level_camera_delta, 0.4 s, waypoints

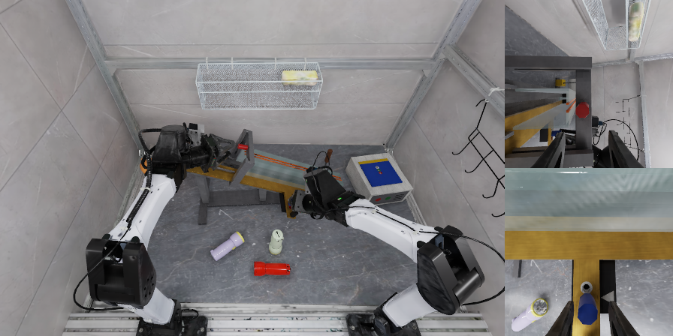R 145 754 471, -36 76 54, 91 41 4, 35. L -72 573 547, 77 31 56, 36 -93 2, 44. Camera 896, 0 77 63, 100 0 0

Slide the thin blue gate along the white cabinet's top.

R539455492501495498535 L500500500500500500501
